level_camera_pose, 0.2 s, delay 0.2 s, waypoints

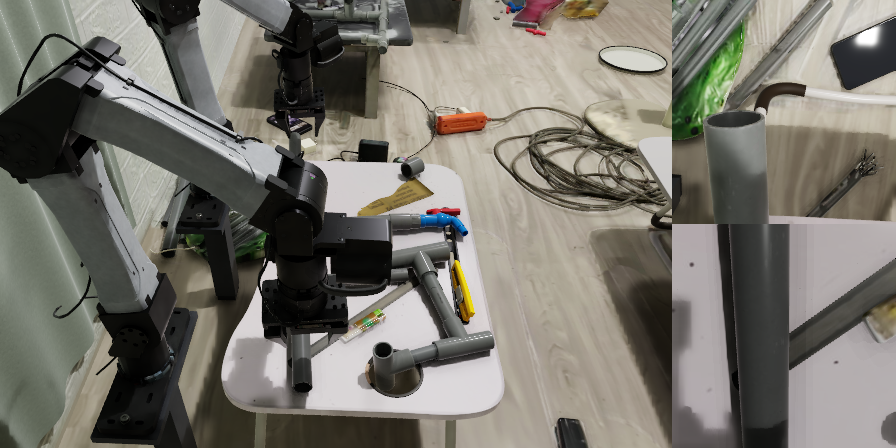R -37 583 473, 1 99 14, 100 -2 7, 57. L -71 601 1041, 3 99 15, 100 -4 4, 55. Camera 653, 0 64 77, 100 0 0
R491646368501599514600498507057 L482650510503599515600496504055

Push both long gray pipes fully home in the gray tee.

R489652369498599517600501505058 L480656510499599516600501505056
